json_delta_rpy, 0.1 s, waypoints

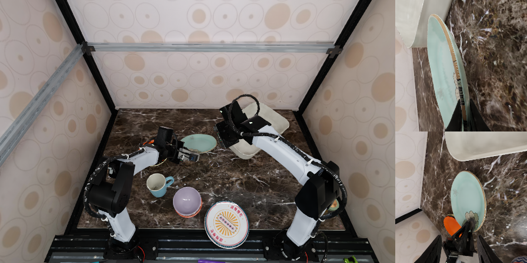R 393 -36 216, 51 32 -80, -69 -40 -60, 44. L 392 97 86, 42 -61 -67, -74 21 -65, 9. Camera -125 52 874, 63 0 -77, 1 -100 0

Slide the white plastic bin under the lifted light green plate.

{"right": {"position": {"x": -9.8, "y": -30.1, "z": -40.0}, "rotation": {"roll": -4.0, "pitch": 6.3, "yaw": -1.9}}, "left": {"position": {"x": 12.0, "y": -3.9, "z": 32.0}, "rotation": {"roll": -2.9, "pitch": -6.3, "yaw": 4.2}, "grip": 0.00}}
